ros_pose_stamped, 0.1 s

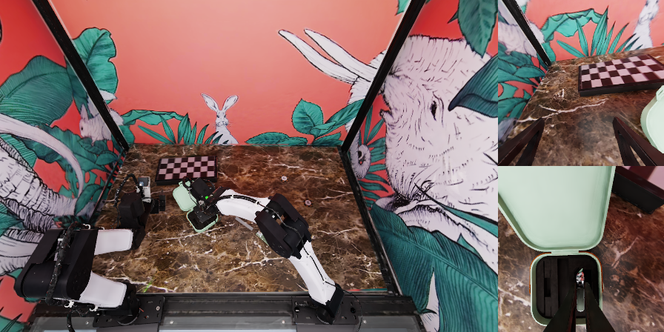R 344 107 39, 35 29 -89, 61 -79 -1, 10. L 384 324 107, 91 15 -38, 8 -98 -19, 91. Camera -105 -49 869, 64 -2 -77, -1 -100 2
right_pose: {position: {x: 0.3439, y: 0.1068, z: 0.0388}, orientation: {x: -0.920, y: -0.313, z: -0.219, w: 0.082}}
right_gripper: {position: 0.0100}
left_pose: {position: {x: 0.3843, y: 0.3242, z: 0.1074}, orientation: {x: -0.831, y: 0.021, z: -0.547, w: 0.103}}
left_gripper: {position: 0.0914}

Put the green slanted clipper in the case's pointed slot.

right_pose: {position: {x: 0.3430, y: 0.1096, z: 0.0398}, orientation: {x: -0.920, y: -0.315, z: -0.214, w: 0.093}}
right_gripper: {position: 0.0044}
left_pose: {position: {x: 0.3843, y: 0.3242, z: 0.1075}, orientation: {x: -0.830, y: 0.021, z: -0.547, w: 0.103}}
